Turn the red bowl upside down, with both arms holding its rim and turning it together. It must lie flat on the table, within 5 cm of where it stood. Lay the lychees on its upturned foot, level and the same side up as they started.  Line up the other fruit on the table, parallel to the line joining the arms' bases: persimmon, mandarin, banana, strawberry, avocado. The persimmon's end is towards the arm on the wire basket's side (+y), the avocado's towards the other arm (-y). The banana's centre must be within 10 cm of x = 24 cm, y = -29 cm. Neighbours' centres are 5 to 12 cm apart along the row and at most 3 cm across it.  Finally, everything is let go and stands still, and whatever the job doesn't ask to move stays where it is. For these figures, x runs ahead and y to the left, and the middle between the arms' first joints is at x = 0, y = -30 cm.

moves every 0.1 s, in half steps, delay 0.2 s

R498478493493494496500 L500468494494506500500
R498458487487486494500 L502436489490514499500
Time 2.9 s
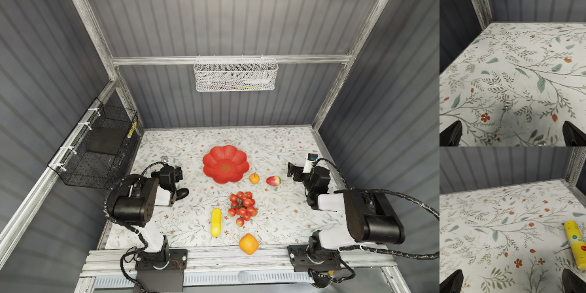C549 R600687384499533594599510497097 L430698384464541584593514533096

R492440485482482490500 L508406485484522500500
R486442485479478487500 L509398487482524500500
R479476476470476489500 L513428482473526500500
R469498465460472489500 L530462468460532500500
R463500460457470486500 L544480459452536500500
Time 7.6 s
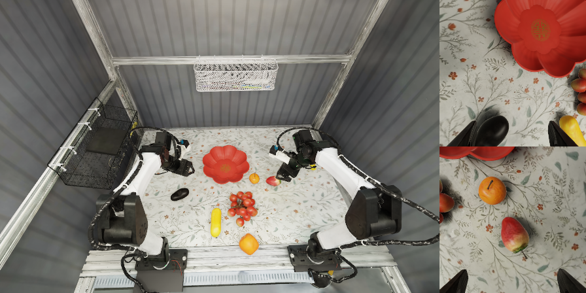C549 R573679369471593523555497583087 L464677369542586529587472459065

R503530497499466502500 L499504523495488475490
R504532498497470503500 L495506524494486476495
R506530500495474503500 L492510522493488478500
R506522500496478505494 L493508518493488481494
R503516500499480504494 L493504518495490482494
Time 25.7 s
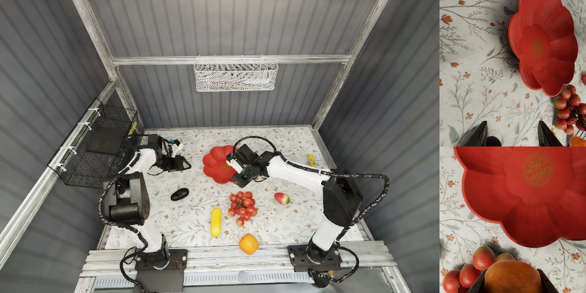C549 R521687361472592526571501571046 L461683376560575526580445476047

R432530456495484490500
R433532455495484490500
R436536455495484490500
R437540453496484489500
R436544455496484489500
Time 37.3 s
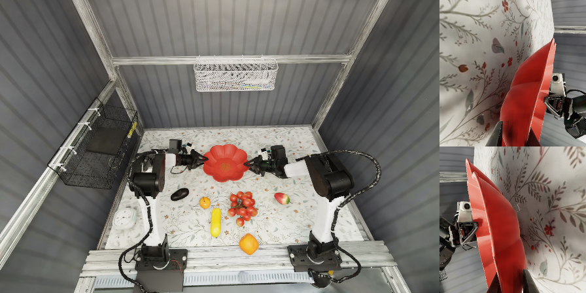C549 R535701391417544534541590484020 L483700399584545530543411515018

L501496498
hold
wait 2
R500492500514496499500 L501490498514508499500
R500484500530492497500 L503480497530514499500
R500476500542488494500 L501472496544518501500
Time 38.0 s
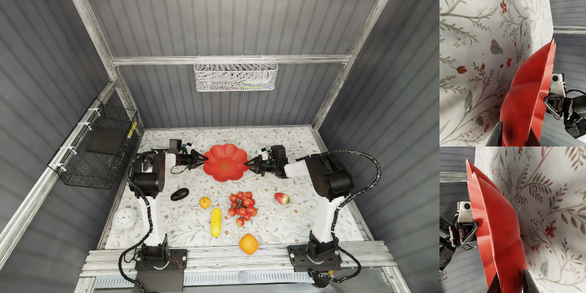C549 R535700391417544535541590484020 L483700400584545530542411514018

R503472497550486491500 L502470491553518504500
R503472497555486489500 L503474487557516507500
R503472500557488489500 L505478486559516509500
R505470504559490488500 L505478486562514511500
R505468507562492487500 L505476488563514513500
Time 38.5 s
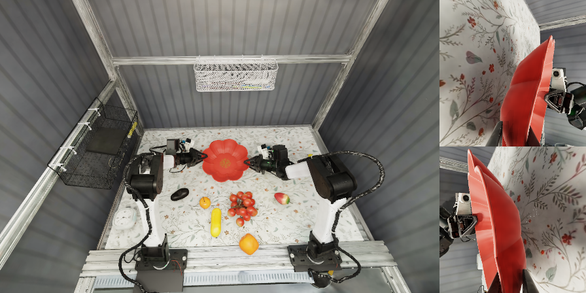C549 R534695391415536538543589512019 L483692400586536536542410487018

R505464510563492486507 L506474487563514516500
R506460511564492484500 L508472488563512516500
R506458511564492484500 L506474487564512518500
R506456511563492483500 L506476484564512518500
R508458509563492483500 L505478486562510520500
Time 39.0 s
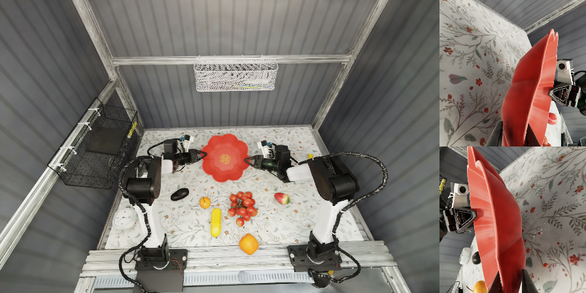C549 R534688392414528542546577544018 L482685399586526543545422456017

R509460511563492483500 L506480484561510521500
R509462511563492483500 L508480485561512521500
R511462512561492482507 L508482485560512523500
R511464512561492482500 L509486484561512524500
R512462513563492483500 L509492481561510524500
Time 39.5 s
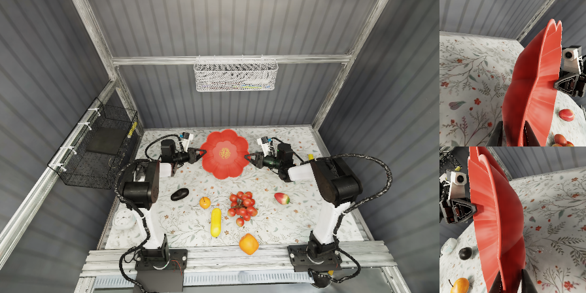C549 R534682393412521543546557568017 L482677398586519547548443434017

R512462516565494483500 L509496481561510524500
R513462519565496483500 L509500481560510526500
R514464520565496483500 L510504482560510529500
R513466522565496483500 L511510481560510529500
R513470522565496483500 L511518481559510530500
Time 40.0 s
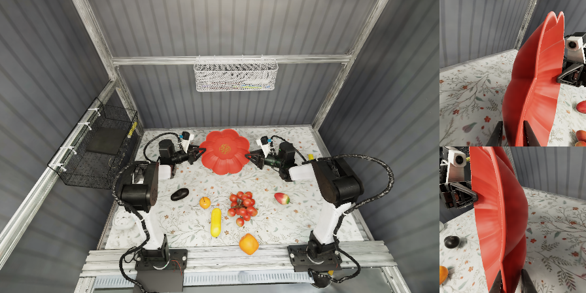C549 R534677393410515541543524587017 L482671396587511549550476417018

R513472522565496483500 L511524481559510533500
R513478519564494481500 L513528482559510533500
R511486518564494479500 L512530484558512534500
R508494515562492477500 L510534485558512534500
R508502512561492476500 L512540486558512537500
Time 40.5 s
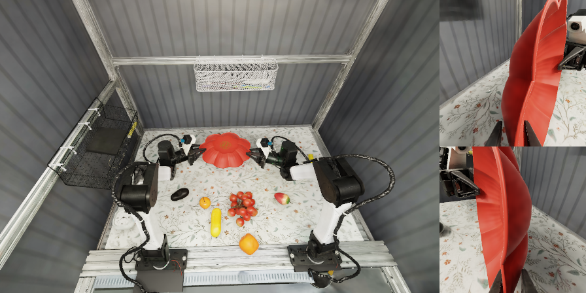C549 R535672394409510540539488591018 L483668395587506548547511413019

R508512509558492476500 L511546488558512537500
R506522508558492476500 L511552488558512537500
R506534508556492475500 L509560489558512537507
R506542505555490474500 L509568489558512537500
R506552505553490472500 L508580491555512537500
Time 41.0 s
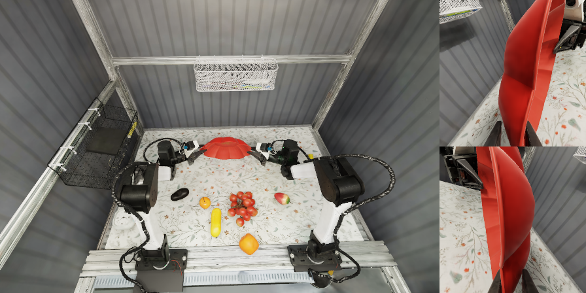C549 R536670395408507539532456584019 L483668394589506546540542418020

R504562501552490471500 L507586492556510539500
R503574500552490468500 L505592494556510539507
R503580500552490468507 L504598493558510540500
R501586498553490467500 L504608493557510542500
R501594498552490465500 L502608494557508542507
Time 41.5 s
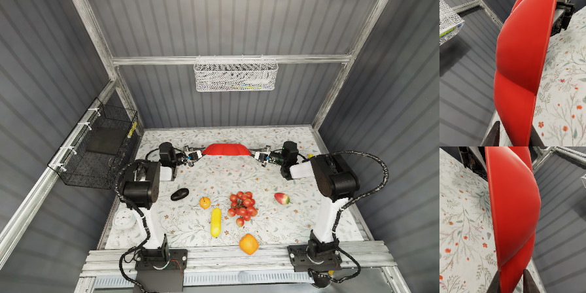C549 R537675396408508538521428566021 L484674393590507543526570434023

R503596500553492467507 L502614494555508540500
R503598500553492467500 L501620496554506542500
R502602501553492467500 L500624497554506542500
R503600503556492466507 L500626497552506540507
R502580504542494470500 L501608498538502536500
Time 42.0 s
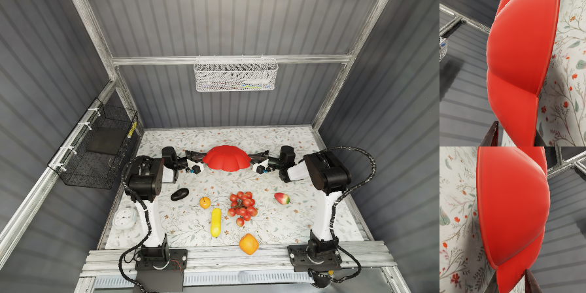C549 R538689395407513535502409540025 L484687393591511539505592461026

R502562504528498474500 L500588500523498531500
R499546504515502476514 L502572501511496530514
R499546504505504476506 L503572503501492530500
R497546503498508475509 L505572504493488529507
R496542505494510476500 L500566506489484528500
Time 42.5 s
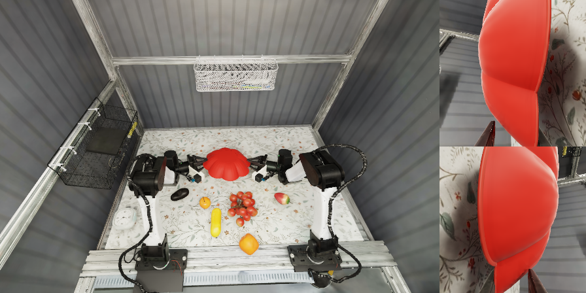C549 R538698395408519534489403524036 L484696392591516537492597478041

R498534506494512479507 L498558509489484525500
R500528506496512483500 L495554509490482523500
R516522509495512488500 L481550507489482519500
R530518508494514492500 L469548505487482515500
R547512507487518494500 L451540502481478513500
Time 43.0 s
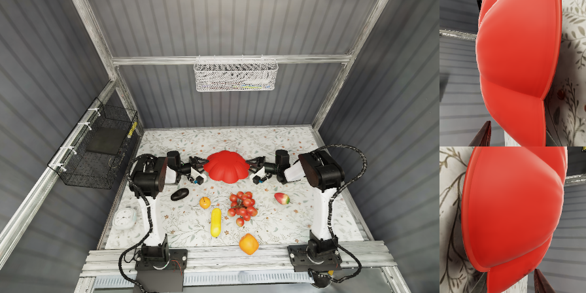C549 R537702394411527536482405526042 L485699392589523539486596476040

R557508505483520496500 L441536501477476512500
R563508504480520496500 L436536500475474510500
R545516500480516496500 L454542495476480509500
R529506491474516496500 L469528486471480506500
R519492482469516499500 L479510482464478505500
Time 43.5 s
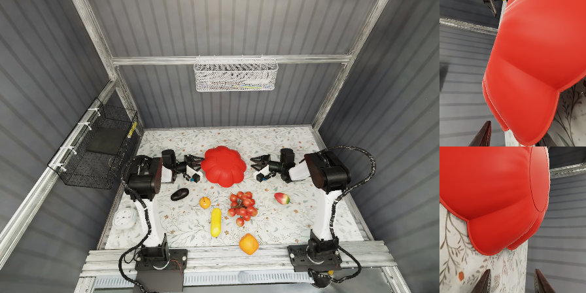C549 R544698397413527541484405528042 L478697394586525545487595472040

R517494483473516498500 L482510484468478506500
R515506489479514497500 L482524493475480507500
R515534492478512494500 L482554493474484509500
R514548491478510494500 L484572491474486509500
R512546492481510494500 L485570492475486510500
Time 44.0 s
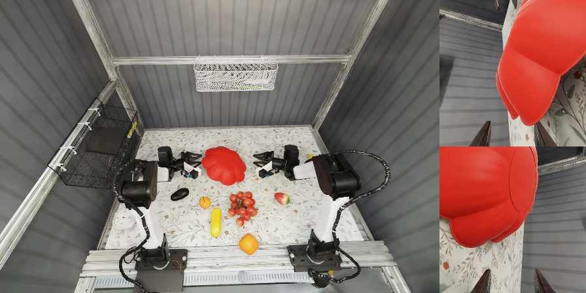C549 R545691396414528543487407534042 L477689392585525547490594467040

R514542493484510494500 L484566494478486510500
R511538494486508495500 L486562495479488508500
R507528498490504496500 L489550498485490508500
R504518501494502498500 L492534501492494506500
R504514501 L494516500
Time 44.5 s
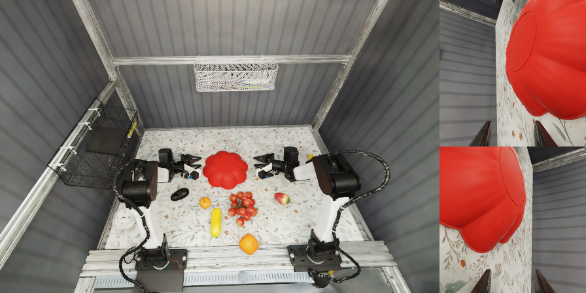C549 R547695395416533544486410541042 L476695391582532548490590457040

R502506501
hold
hold
R499496502
R499496502
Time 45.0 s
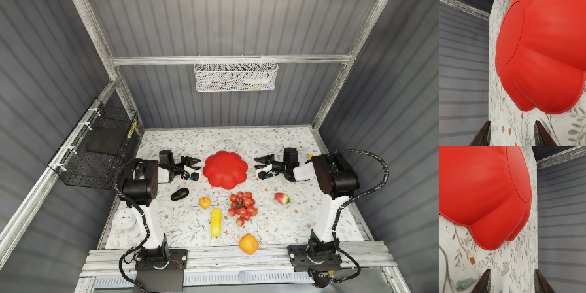C549 R547697394417534544486411543042 L475698391580535549489589456040

R499496502 L503496500
R499496502 L503496500
R499496502 L503496500
hold
R499496502
R499496502
R503470497493506502500 L500470494493494496500
R507444495486510504500 L494444489482488493500
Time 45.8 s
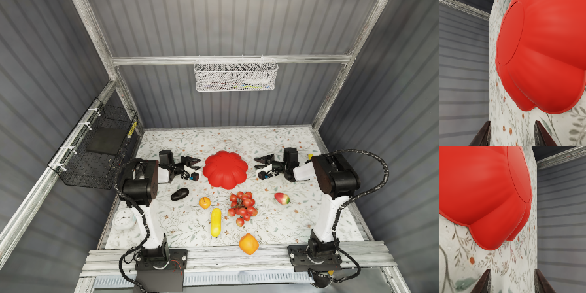C549 R547697395417534544486411543042 L475698391580534549488589456040

R505418497495506503519 L504422471471480493500
R502398504507500501519 L513406461467474495500
R498418509513494498522 L526424443463472497500
R496448505514490496512 L535450432456472499500
R494472495511488496506 L529478440457476500500
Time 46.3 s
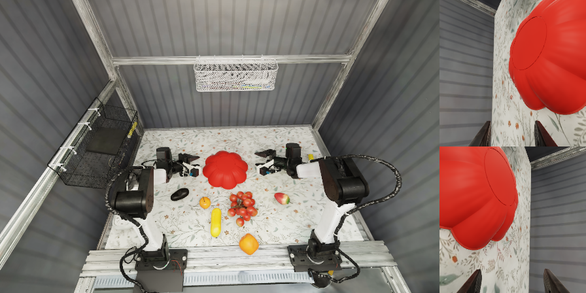C549 R547687395417534545487411543064 L475686387577536552495585448040

R495482490507490498500 L526484440455472500500
R497482492506494500500 L527484436455470500500
R498482496 L524488442462474501500
R498482496 L524486439462472501500
R498482496 L524492436459470501500
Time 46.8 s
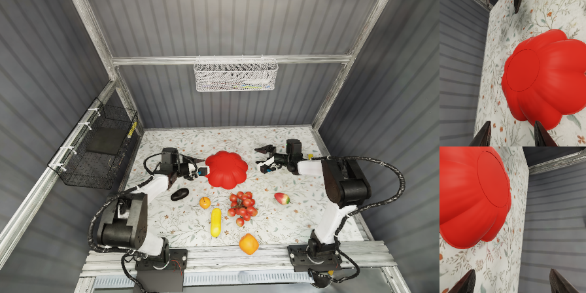C549 R547684396416533543483409538072 L485677374572548551503571430040

R498482496 L519498445463474502500
R500482497 L521498439463472502500
R500482497 L521502436460468503500
R500486500 L515500449468472504500
R500492500 L519498442468472504500
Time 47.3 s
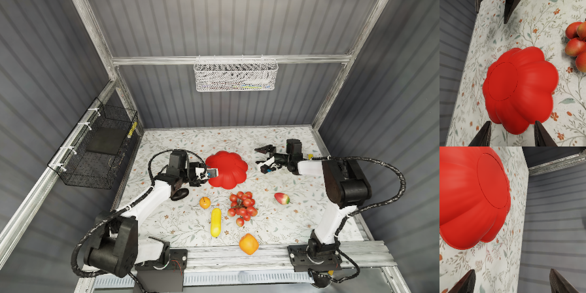C549 R547682395416533542483409537072 L492676362565559547511554417040

L520500441465468504500
L515494452473472503500
L521484449473470500500
L521480449472466502500
L519476460479470500500
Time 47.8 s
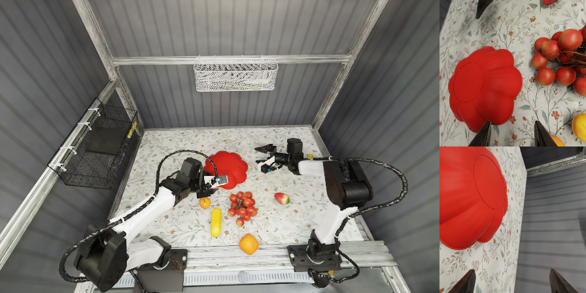C549 R547681395415532542483408536072 L498679349559570540519536409040

L524474454477470499500
L522476450473466500500
L520474459479470500500
L520474462480472499500
L515482468480472499500
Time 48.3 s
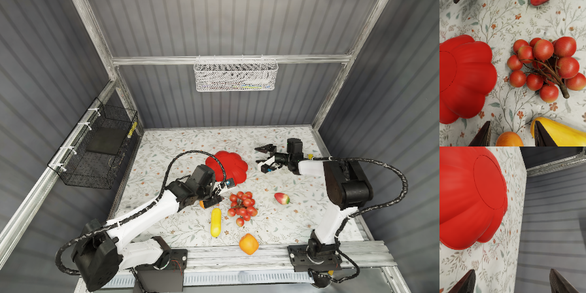C549 R547681395415532542483408536072 L504679338553578533528520406040

L515482468482474500500
L518482470484478500500
L513480479487478499500
L509480487490480499500
L508480491493484499500
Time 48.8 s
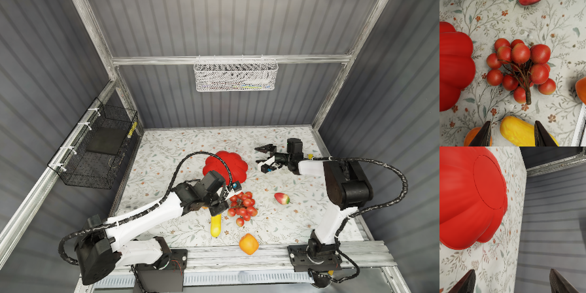C549 R547681395415532542483408536072 L509679329549583526539506408040

L508478491496486499500
L509478492497488500500
L511476491498490499500
L509478492498490499500
L505478497501492498500
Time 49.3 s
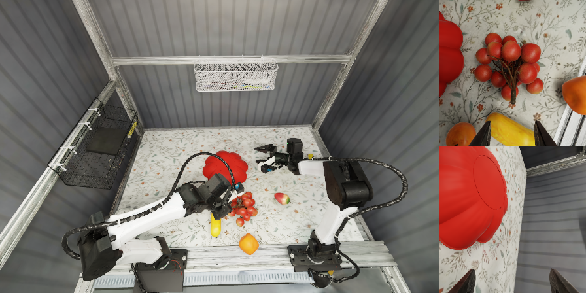C549 R547681395415532542483408536072 L511679326547585523544500410040

L503478503504492498500
L502478507504494498500
L503476508507496498500
L503476508507496498500
L503476508507498498500
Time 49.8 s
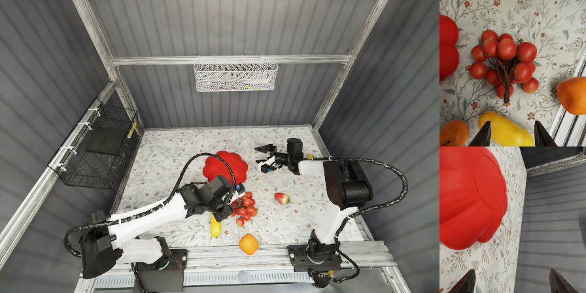C549 R547681395415532542483408536072 L511679324546586522546497411040

L503480508505498497500
L500486506
L499494502
L499494502
L500494500
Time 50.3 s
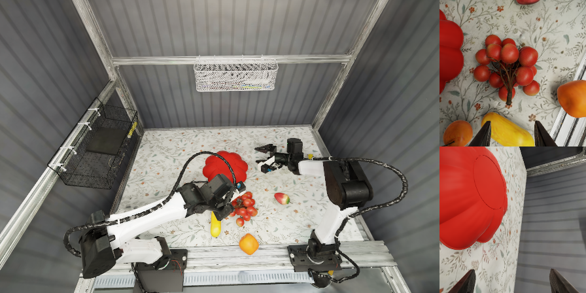C549 R547681395415532542483408536072 L512677325547585524547499412040

L500494500
L500496500
hold
hold
hold
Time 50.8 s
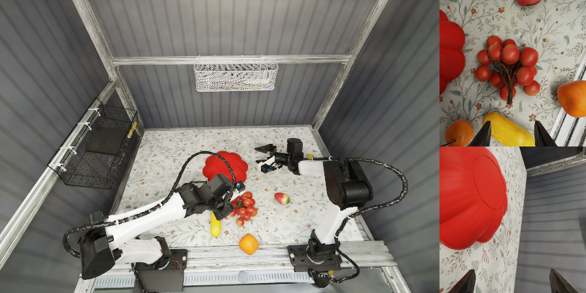C549 R547681395415532542483408536072 L512676325547585525547500412040

L512526508
L521552516
L534578522
L537596522
L534580519
L531558519
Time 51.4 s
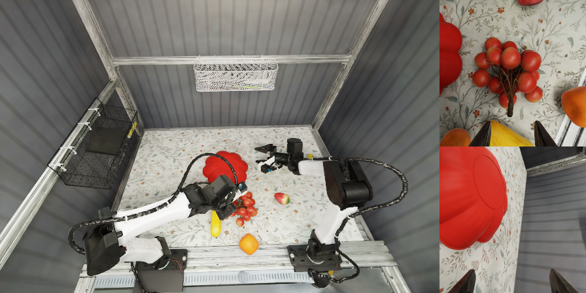C549 R547681395415532542483408536072 L515684327546586524547499412040

L522532514504500495492
L512522508503500497492
L503520503500500500484
L498522499499500502484
L495524496497500503484
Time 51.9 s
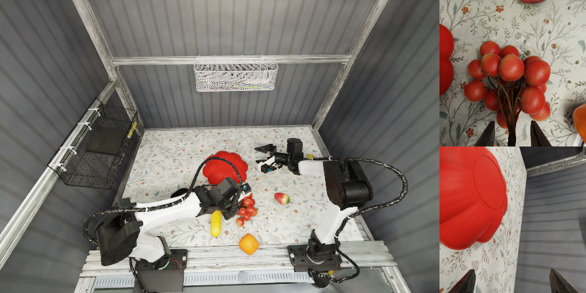C549 R547681395415532542483408536072 L519689330548584526547500412027

L495524496497500503488
L495522496496500505490
L494520495496502505492
L494520492496502505493
L492518491495502506494
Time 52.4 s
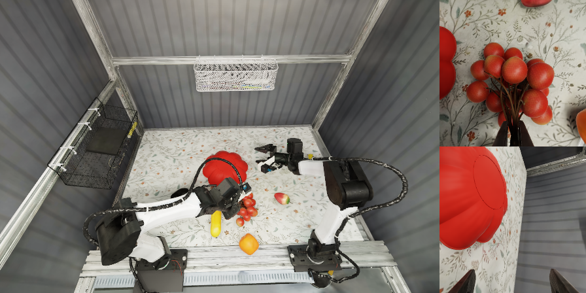C549 R547681395415532542483408536072 L520689331549583527548501412008

L492518491495502506495
L491516492495502506495
L489508491495502506494
L489500491495502506494
L491484489495502506494
L491468489495502506494
L486442488495502506495
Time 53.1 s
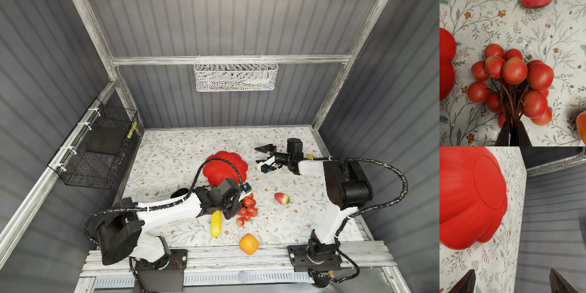C549 R547681395415532542483408536072 L520689331549583527548501412006

L485420490
L485394490
L488372492
L495390496505500491495
L498420499505500491495
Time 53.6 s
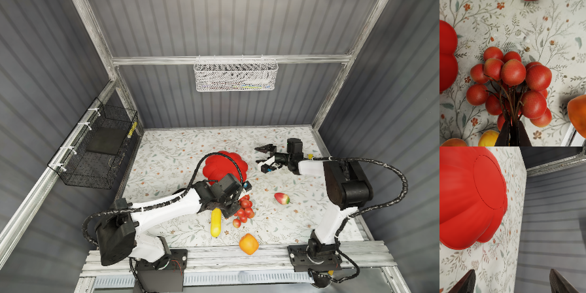C549 R547681395415532542483408536072 L517681329543587523548500412006

L497454497505500494495
L502462501505500494495
L509456505506500490495
L510454506508500488495
L512456508508500488495
